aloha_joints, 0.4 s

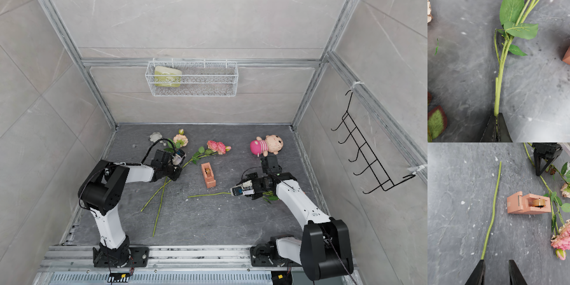R joints 8 71 43 -38 -37 -98, 244 -172 119, 24 64 -73, 85 23 48, 27. L joints -20 109 52 4 11 14, 400 124 14, 49 -39 -78, -62 -79 1, 4. Camera -138 -49 895, 64 -1 -77, 0 -100 1
[-0.346, 1.907, 0.915, 0.066, 0.198, 0.251, 0.04, 0.142, 1.233, 0.743, -0.669, -0.638, -1.716, 0.29]

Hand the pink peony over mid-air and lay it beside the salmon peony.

[-0.347, 1.892, 0.922, 0.045, 0.192, 0.257, 0.01, 0.142, 1.233, 0.743, -0.669, -0.638, -1.716, 0.29]
